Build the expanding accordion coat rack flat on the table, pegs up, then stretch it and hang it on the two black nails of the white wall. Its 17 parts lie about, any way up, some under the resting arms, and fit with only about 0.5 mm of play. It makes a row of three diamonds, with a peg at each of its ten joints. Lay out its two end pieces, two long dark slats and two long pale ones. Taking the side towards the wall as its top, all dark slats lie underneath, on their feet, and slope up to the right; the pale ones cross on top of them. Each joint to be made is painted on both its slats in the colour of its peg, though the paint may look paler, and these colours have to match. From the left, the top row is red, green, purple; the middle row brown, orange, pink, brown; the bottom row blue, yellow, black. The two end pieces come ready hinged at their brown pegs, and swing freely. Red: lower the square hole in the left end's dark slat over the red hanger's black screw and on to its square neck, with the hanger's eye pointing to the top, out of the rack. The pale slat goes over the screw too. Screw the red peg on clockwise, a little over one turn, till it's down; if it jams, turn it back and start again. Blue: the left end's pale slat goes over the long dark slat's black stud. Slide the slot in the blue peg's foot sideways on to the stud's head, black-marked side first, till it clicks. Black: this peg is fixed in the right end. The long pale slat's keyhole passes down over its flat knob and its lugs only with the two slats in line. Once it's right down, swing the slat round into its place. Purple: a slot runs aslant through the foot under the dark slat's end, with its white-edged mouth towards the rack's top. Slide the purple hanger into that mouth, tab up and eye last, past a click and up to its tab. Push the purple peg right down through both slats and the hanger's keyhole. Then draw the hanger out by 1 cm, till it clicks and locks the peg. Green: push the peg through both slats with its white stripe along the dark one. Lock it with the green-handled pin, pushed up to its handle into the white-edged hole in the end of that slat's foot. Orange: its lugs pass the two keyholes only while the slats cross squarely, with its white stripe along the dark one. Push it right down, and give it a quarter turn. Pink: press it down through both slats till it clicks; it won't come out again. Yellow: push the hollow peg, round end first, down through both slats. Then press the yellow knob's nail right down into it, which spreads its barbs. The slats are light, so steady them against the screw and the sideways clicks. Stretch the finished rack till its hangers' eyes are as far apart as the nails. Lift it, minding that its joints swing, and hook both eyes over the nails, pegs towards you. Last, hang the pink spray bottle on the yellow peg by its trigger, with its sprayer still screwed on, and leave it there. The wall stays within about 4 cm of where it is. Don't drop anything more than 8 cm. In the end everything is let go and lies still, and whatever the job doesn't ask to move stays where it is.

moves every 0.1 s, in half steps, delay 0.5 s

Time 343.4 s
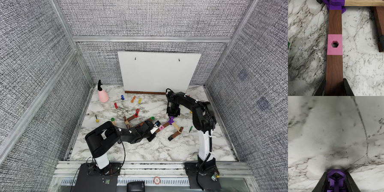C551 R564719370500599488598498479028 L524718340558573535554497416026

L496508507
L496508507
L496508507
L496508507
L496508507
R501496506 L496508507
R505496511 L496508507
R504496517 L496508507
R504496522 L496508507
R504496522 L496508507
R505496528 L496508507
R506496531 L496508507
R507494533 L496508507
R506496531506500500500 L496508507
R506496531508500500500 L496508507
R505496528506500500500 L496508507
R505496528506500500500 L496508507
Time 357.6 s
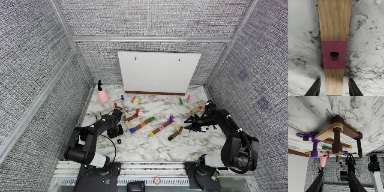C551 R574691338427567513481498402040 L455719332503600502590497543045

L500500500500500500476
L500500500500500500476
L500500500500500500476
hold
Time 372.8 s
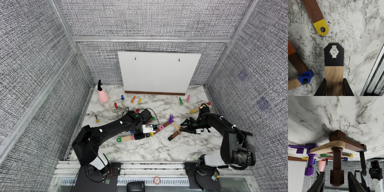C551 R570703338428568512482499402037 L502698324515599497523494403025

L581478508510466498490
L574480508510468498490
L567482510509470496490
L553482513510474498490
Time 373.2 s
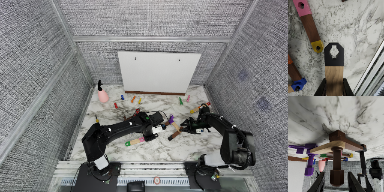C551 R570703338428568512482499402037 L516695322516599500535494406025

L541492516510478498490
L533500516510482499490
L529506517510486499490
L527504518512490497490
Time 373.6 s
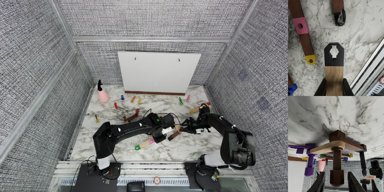C551 R570703338428568512482499402037 L528693320517598502545494411025

L528500520512492497490
L528496522513492495490
L530498521513492495490
L528498522513492495490
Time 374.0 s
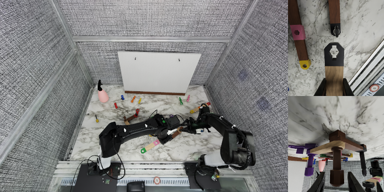C551 R570703338427568512482499402037 L535694318517598503553493415025

L528496522511494495490
L523492525511494495490
L519490526512496497490
L516488523512496497490
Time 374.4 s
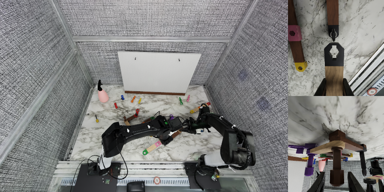C551 R570703338427568512482499402037 L537696318517598503555493417025

L514490523512498497490
L512490522512498497490
L510492522512498497490
L509492518510498498490
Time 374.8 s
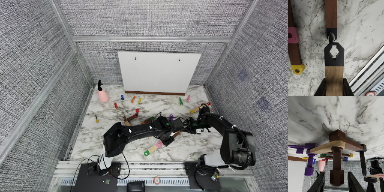C551 R570703338427568512482499402037 L539697318518598504556493418025

L508494515508498498490
L506496509
L503498503
L500500500
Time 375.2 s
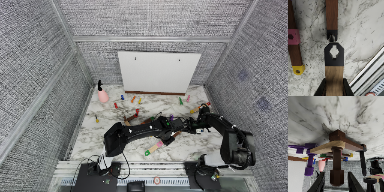C551 R570703338427568512482499402037 L539697318518598505556494418025

hold
hold
R500500500500500500493 L500504498
R500500500500500500493 L500508498
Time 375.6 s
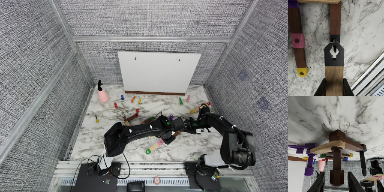C551 R570703338427568512482499402037 L540696321519598509557497418025

R500500500500500500486 L499510496
R500500500500500500486 L499514496
R500500500500500500486 L497516495
R500500500500500500488 L492520494
R500500500500500500493 L490520494
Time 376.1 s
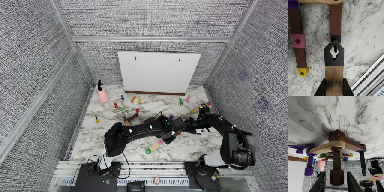C551 R570703338427568512482499402031 L541696321519598510557497418025

R500500500500500500493 L490518494
R500500500500500500493 L493514496
L493514496
L490514494
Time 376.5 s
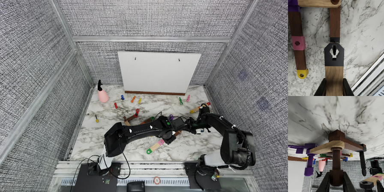C551 R570703338427568512482499402019 L542696321521597510557496418025

L493512496
L495506495
hold
hold
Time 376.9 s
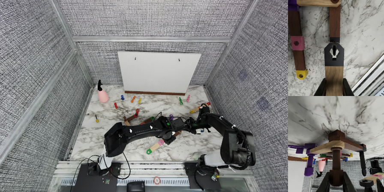C551 R570703338427568512482499402019 L541697321520597510557496418025

hold
hold
L498502500
L498506499
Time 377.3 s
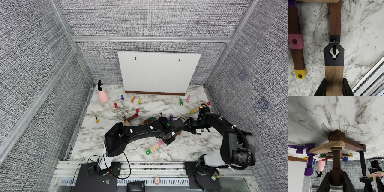C551 R570703338427568512482499402019 L541698320519598509557497418025

L498508499
L500506500
L500504502
L500506500
L498506500
L498508499
L498506499
L496504499
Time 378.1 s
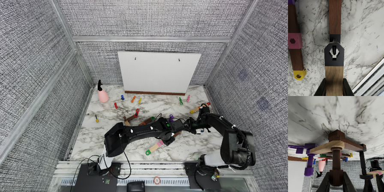C551 R570703338427568512482499402019 L540700320519598509557497418025

L496502499
L495502497
L495502497
L496502499
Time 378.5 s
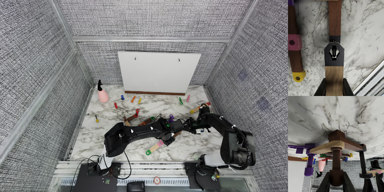C551 R570703338427568512482499402020 L541701320520598510557497418025

L496502499
L496500499
hold
L498508499
L498518499497502503490
L498528499
L498534499497500505490
L498528499
L498526500
L498524500
L498526500
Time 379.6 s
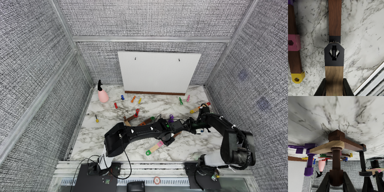C551 R570703338427568512482498402020 L541702320519598510557497418025

L498526500
L498524500
L498522500
L498522500
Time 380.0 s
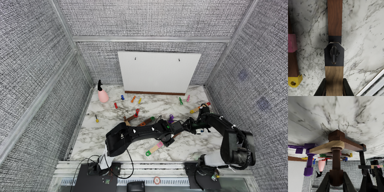C551 R570702338427567512483498402020 L541705320518598509557497418025

L498522500
L498516500
L498512500
L498508500
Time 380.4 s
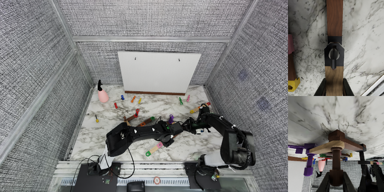C551 R570702338427567512483498402020 L541708320518598509557497418025

L498508500
L498508500
L498508500
L498508500
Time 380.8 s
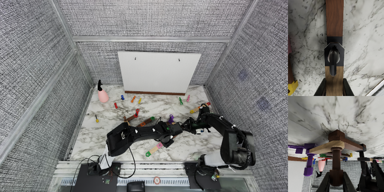C551 R570702338427567512483498402020 L541710320518598509557497418025

L498504499
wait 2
L498506499
L498512499
L498512499
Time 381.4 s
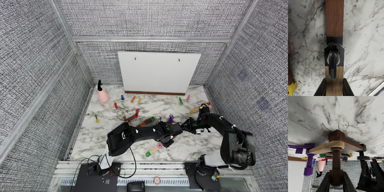C551 R570702338427567512483498402020 L541711320518598509557497418025

L498514500
L498516499
L498514499
L498510499
L498506499
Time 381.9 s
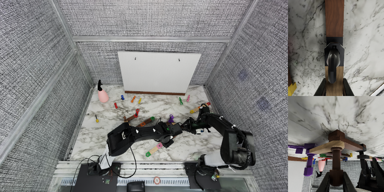C551 R570702338427567512483498402020 L541712320518598509557497418025

hold
hold
hold
hold
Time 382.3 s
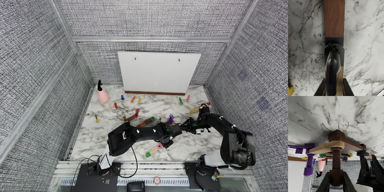C551 R570702338427567512483498402020 L541714320518598509557497418025

hold
L496502507499514502490
L493502514499528502490
L494500516499542504490
L492500517497548505490
L492500518499550504490
L492500518499552504490
L495500520499552504490
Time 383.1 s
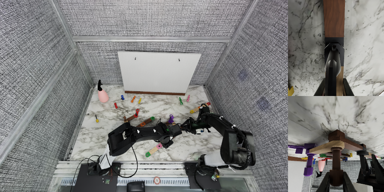C551 R570703338427567512483498402020 L540714321518598509554497416025

L495500520499552504490
L497500519500554502490
L497500521500554502490
L499500521500554502490
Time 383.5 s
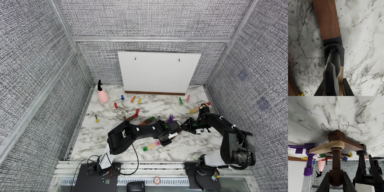C551 R570703338427567512483498402020 L539714323518598504534497406025

L499500521500554502490
L501500520502554501490
L503500520502556501490
L504500522502556501490
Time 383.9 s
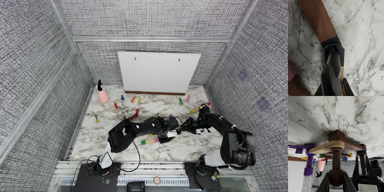C551 R570703338427567512483498402020 L539714327518598499511497401025

L505502519500556500490
L507502519500554500490
L507502519502554500490
L509502518502554500490
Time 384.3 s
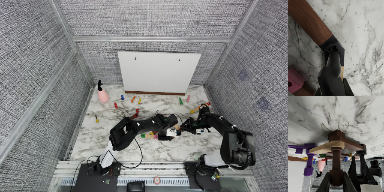C551 R570703338427567512483498402020 L539714330516599495487497401025

L509502518502554500490
L510502516500554500490
L512502515500554500490
L509502510500540500490
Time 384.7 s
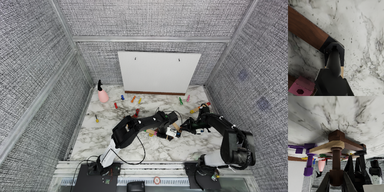C551 R570703338427567512483498402020 L540714333514599491463497407025

L509502510500538498490
L511502510500540498490
L508502506498532500490
L510502508498536500490
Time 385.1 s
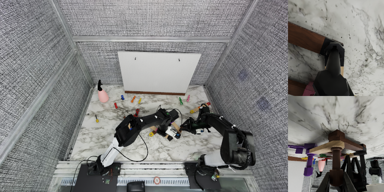C551 R570703338427567512483498402020 L542714336511599488441497419025

L510502508498540500490
L510502506498534500490
L505502503498522499490
L502502500498512499490
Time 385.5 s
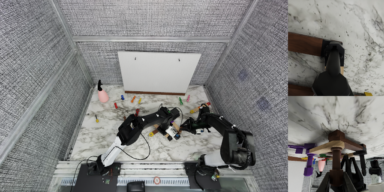C551 R570703338427567512483498402020 L543714337509599487428497431025

L502502500498506499490
L500502498
hold
hold
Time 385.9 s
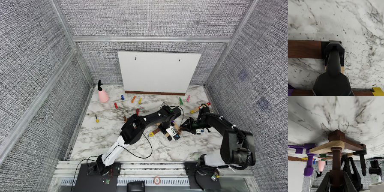C551 R570703338427567512483498402020 L545714339506599486418497442025

hold
hold
hold
hold
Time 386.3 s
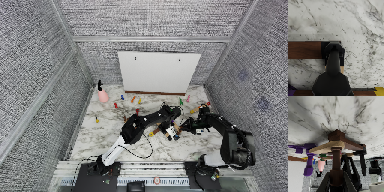C551 R570703338427567512483498402020 L545714339507599486417497444025

hold
hold
hold
R500500500500500500517 L498502499
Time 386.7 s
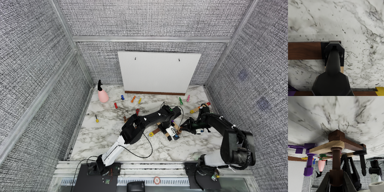C551 R570703338427567512483498402020 L545714339507599485417498445025

R500500500500500500517
R498500500500500500512 L498502500498500499490
L497502503
L497502503498498499490
L497502505
L497502505
L497502505
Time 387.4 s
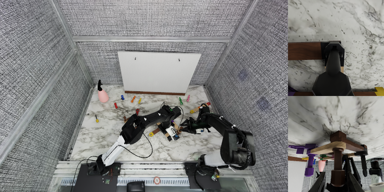C551 R570703339428568512483499402035 L545714338507598484417497445025

L497502505
L497502505
L497502505
L499502504
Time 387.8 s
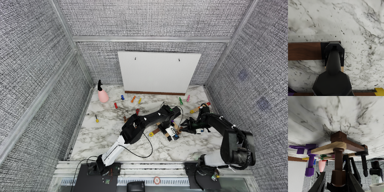C551 R570703339428568512482499402035 L545714338507598483417496444025

L499502504
L499500504
L499502504
L499500504
L499500504
hold
L499502504
L499500502502500500524
L500500502501500498524
L500500502501500498521
L516486504502502493500
L519482503504502491500
L519482501502502493500
L516486500502502493500
